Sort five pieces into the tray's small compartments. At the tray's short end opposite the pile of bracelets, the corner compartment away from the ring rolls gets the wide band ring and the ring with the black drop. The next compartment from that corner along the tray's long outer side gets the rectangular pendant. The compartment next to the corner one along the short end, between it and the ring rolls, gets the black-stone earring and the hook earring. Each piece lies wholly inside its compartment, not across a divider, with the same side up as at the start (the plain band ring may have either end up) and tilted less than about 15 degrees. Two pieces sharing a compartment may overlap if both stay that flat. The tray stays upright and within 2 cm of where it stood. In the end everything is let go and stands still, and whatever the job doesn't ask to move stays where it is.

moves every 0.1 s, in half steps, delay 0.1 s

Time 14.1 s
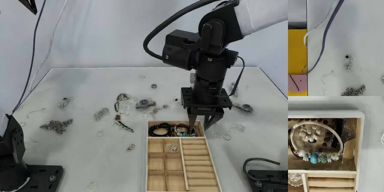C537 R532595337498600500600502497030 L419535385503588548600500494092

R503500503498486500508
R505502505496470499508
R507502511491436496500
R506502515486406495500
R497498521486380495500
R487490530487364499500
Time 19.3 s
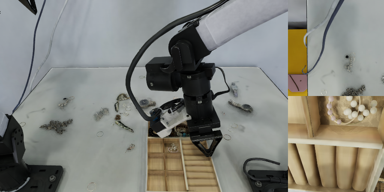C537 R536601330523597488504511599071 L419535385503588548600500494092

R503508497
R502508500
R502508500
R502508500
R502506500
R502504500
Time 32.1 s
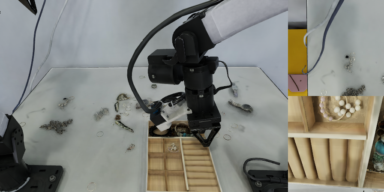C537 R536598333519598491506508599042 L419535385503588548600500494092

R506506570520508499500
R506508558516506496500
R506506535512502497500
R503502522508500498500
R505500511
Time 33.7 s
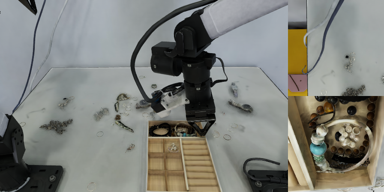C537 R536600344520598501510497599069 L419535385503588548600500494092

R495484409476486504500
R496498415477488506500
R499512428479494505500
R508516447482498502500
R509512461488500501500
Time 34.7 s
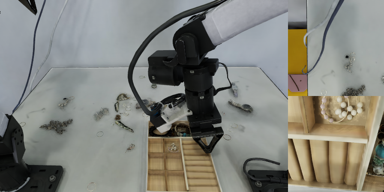C537 R536599332519598491502509600078 L419535385503588548600500494092

R503500487
R501500494
hold
hold
hold
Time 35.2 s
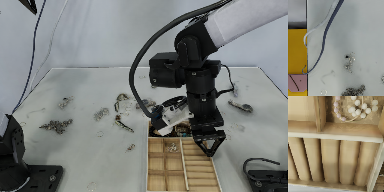C537 R536600330519598489502511599078 L419535385503588548600500494092

hold
R500506502497498497500
R502514500497498495500
R500520500496498493500
R502524500496498491500
R502522500496498491500
R502518500496500493500
R502514500497500495500
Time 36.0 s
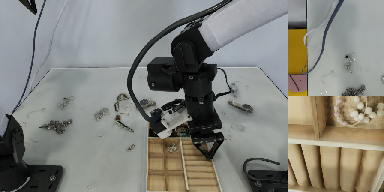C537 R536602329521597487503512599078 L419535385503588548600500494092

R500512500
R501510498
R501510498
R501510498
R501510498
R501508498
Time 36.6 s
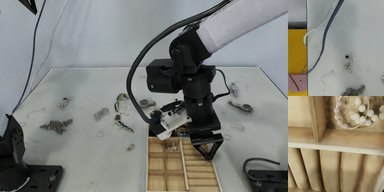C537 R536603329522597487503513599078 L419535385503588548600500494092

R501504498
R500502500
hold
hold
hold
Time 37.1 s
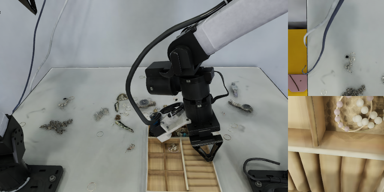C537 R536603329523596486503514599078 L419535385503588548600500494092

hold
R500502500
R500504500500500498500
R500506500
R500508500
R498506500
R500504500500500498500
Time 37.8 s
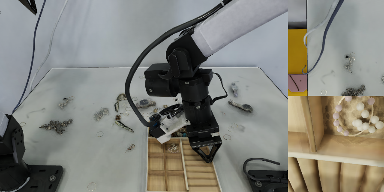C537 R536604329524596486503514599078 L419535385503588548600500494092

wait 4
R497494507503502503500
R499490513503504505500
R499490515503504505500
R497490515504504507500
R497488515504504507500
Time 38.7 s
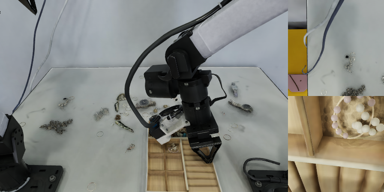C537 R536605329525596485503514599078 L419535385503588548600500494092

R497488515504502507500
R495486515504502507500
R496486517504500509500
R496486517504500509500
R496486517504500509500
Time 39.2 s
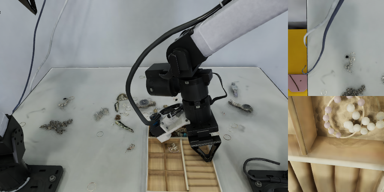C537 R536605330523596485505514599078 L419535385503588548600500494092

R495484515506500509500
R495482514506500509500
R498474511507500511500
R502466508507500511500
R502460508507498513500
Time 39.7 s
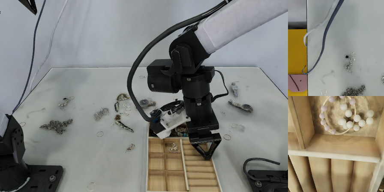C537 R536603331520597487505513599078 L419535385503588548600500494092

R506456507507498513500
R504468526511502510463
R502480543514504505463
R503494565518506498483
R501500582525508492500
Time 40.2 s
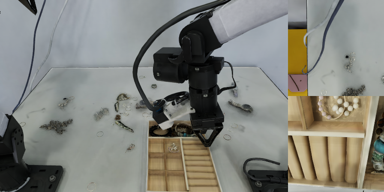C537 R537599333516598489506510599042 L419535385503588548600500494092

R499502582525506492500
R497500573521504495500
R496492554518502498500
R495488540515498501500
R495486532511498502500
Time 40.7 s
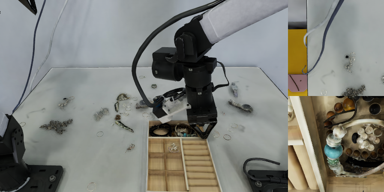C537 R537602341520598496511502599042 L419535385503588548600500494092

R492486529509498502500
R492486527509498502500
R492486527509498502500
R497490521506498501500
R499494513
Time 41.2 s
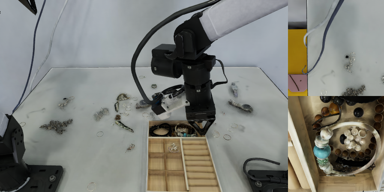C537 R537601344520598499510499599042 L419535385503588548600500494092

R499496506
hold
hold
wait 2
R502506500498498499494
R504512499495494497494
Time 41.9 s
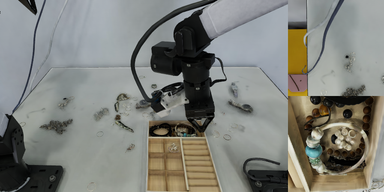C537 R536600345520598501509497600040 L419535385503588548600500494092

R505518497495494495500
R503520497494496493500
R503522497495498495500
R501520498495498495500
R501516498
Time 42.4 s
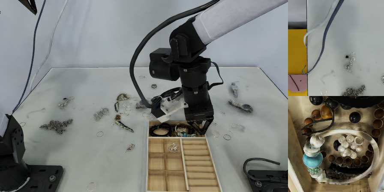C537 R537603345523597498507501600036 L419535385503588548600500494092

R503516497497500497500
R503512497
R503512497497500497500
R505508495
R503506497
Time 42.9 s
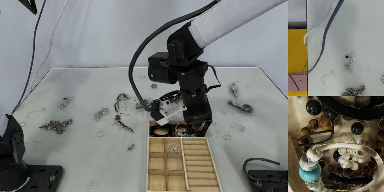C537 R537606345525597496507502600036 L419535385503588548600500494092

R503504497
R503504497
R503502497
R503502497
R503502497
R503502497
R503502497
R503502497
R503502497
R503502497
R503502497
R503504497
R503504497
R503504497498500499495
R503504497498500499495
R501502498498500499495
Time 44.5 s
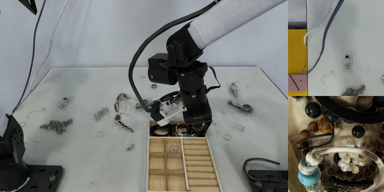C537 R537606345525597496507502600033 L419535385503588548600500494092

R501502498500500498495
R500502498500500500495
hold
hold
hold
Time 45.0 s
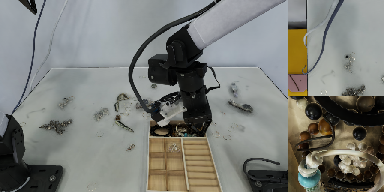C537 R537606345526597496507502600029 L419535385503588548600500494092

R501500498500500500495
R501500498500500500508
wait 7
R498492500500500502500
R497484503503500505500
R494478501506500507500
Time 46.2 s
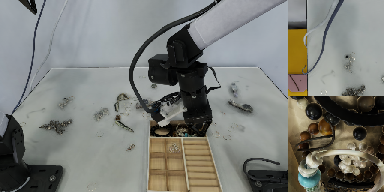C537 R538606345526597496507502600028 L419535385503588548600500494092

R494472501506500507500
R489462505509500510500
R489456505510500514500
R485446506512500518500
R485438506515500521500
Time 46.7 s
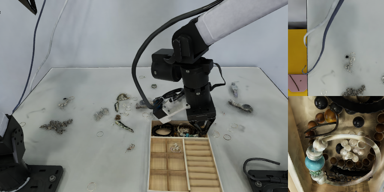C537 R538603345522597499507500600028 L419535385503588548600500494092

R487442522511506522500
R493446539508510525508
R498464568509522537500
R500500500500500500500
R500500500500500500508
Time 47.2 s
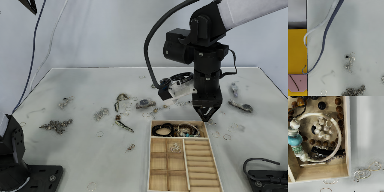C537 R540596350511599504515495599026 L419535385503588548600500494092

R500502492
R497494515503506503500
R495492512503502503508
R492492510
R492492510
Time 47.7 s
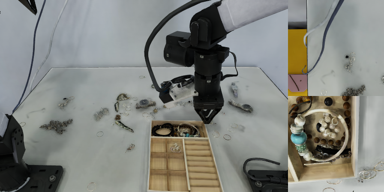C537 R540597348513599502513497599023 L419535385503588548600500494092

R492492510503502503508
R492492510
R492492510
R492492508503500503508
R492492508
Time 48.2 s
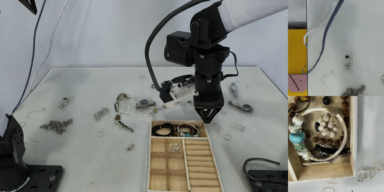C537 R541597348513599502514497599021 L419535385503588548600500494092

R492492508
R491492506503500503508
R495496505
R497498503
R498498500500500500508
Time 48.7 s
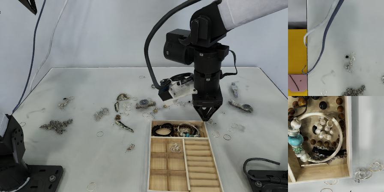C537 R540597349512599503514496599019 L419535385503588548600500494092

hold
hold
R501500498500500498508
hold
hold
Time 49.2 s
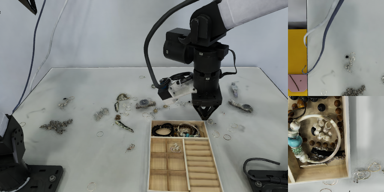C537 R539596349511599503514495599017 L419535385503588548600500494092

hold
hold
R499506486499496494527
R495512472498492490527
R497522470495488487513
R502530475496488484500
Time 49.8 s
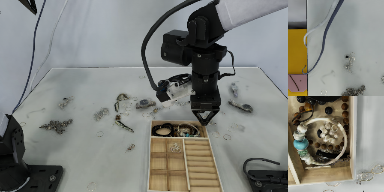C537 R538597348512599503512496599042 L419535385503588548600500494092

R508526484497492486500
R511518487498496490500
R514512490498498492500
R514510490498498492500
R512510491499498494500
R510510491499498494500
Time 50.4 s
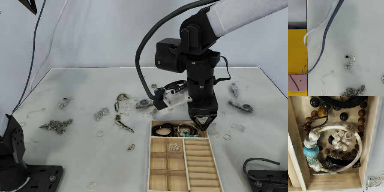C537 R537599346517599502508497600042 L419535385503588548600500494092

R512510491499498494500
R512510491
R509506494
R503504497
hold
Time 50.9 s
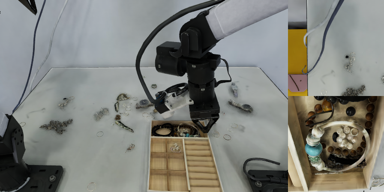C537 R539600345519598502507497600042 L419535385503588548600500494092

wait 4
R500506500500500498500
R498514500497500497500
R498520500
R498520500497500497500
R498514500
R498510500497500497500
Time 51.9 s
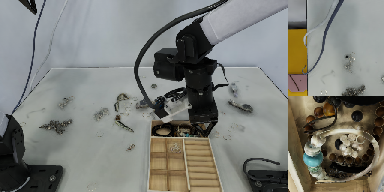C537 R539603344522598500507499600042 L419535385503588548600500494092

R498506500
R498506500
R498506500
R498506500
R498506500
R498506500
R498506500
R498506500
R498506500
R498506500
R498506500
R498506500
R498506500
R498506500
R498506500
R495496503501500504500
R491484506506500507500
R489484505506500507500
R489486505506500507500
R490490502503500505500
R494496501501500504500
R495496503
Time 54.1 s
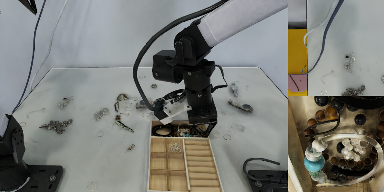C537 R539604344523597500507498600042 L419535385503588548600500494092

R495496503
R495494503
R495494503
R495494503
R495496503
R495496503
R495496503
R496494501
R497494503
R497496503
R497496503
R496496501
R496496501
R497498503
R499498502
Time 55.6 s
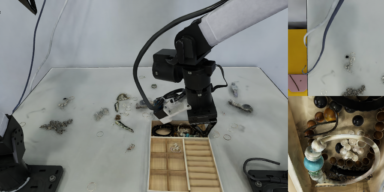C537 R538604345522598501507498600042 L419535385503588548600500494092

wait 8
R498506500500500498500
R500512498497500497500
R501514498
R502516500497502495500
R503514497497502495500
R501510498
R502508500
R502510500
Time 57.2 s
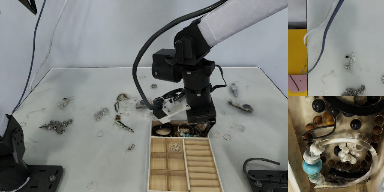C537 R538604345521598501506498600042 L419535385503588548600500494092

R505510497
R505512497
R505512497
R505512497
R505508497
R503504497
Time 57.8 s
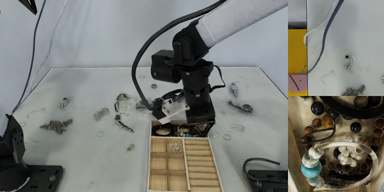C537 R538605345522597500506498600042 L419535385503588548600500494092

hold
hold
R502504500
R504506499
R503508497497500497500
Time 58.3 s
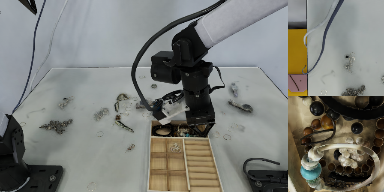C537 R538605345523597500507499600042 L419535385503588548600500494092

R505510497
R505510497
R503508497
R501506498
R503506497
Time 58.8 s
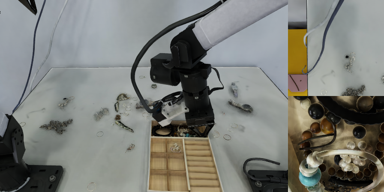C537 R538606345524597499507499600042 L419535385503588548600500494092

R505506497
R505504497
R505504497
R505504497
R505504497
R505504495
R505504495
R507504494
R507504496
R503502497
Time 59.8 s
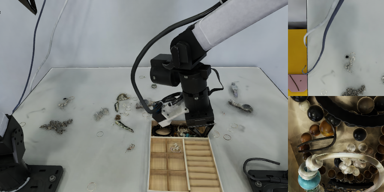C537 R538607345524597499507499600042 L419535385503588548600500494092

hold
hold
R501500498498498499495
R501500498498498499495
R500500500500498498495
hold
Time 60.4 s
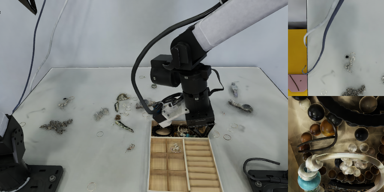C537 R538607345524597499507500600038 L419535385503588548600500494092

hold
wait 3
R500500502500500500495
R500500502500500500495
R500500500500500500495
R498500500500500500495
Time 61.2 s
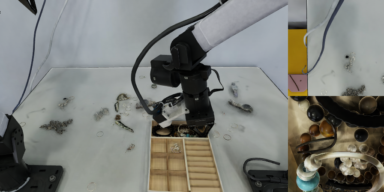C537 R538607345525597499507499600032 L419535385503588548600500494092

R498500500500500500495
hold
hold
hold
R498500500500500500495
R498500500500500500508
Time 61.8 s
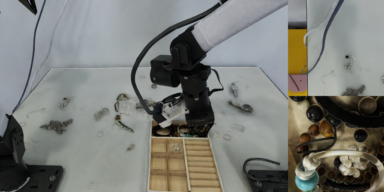C537 R538607345525597499507499600029 L419535385503588548600500494092

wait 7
R497492503501500504500
R495486503504500507500
R493482506506500509500
R491476506507500511500
R489470507510500514500
R486464510512500516500
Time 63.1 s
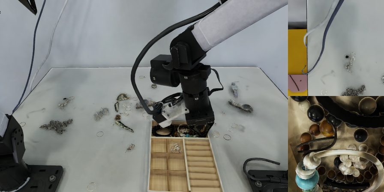C537 R538606345524597499506499600028 L419535385503588548600500494092

R486460510512502518500
R486458510512502518500
R486454510513502520500
R486450510515502521500
R486450510515502521500
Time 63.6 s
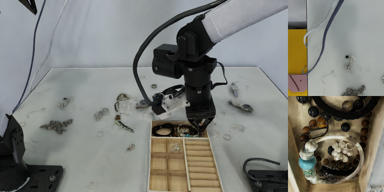C537 R536601346517598505506494600029 L419535385503588548600500494092

R487454507513502520500
R493466504510502514500
R495476503507502511500
R496482501504502509500
R496482501504502507500
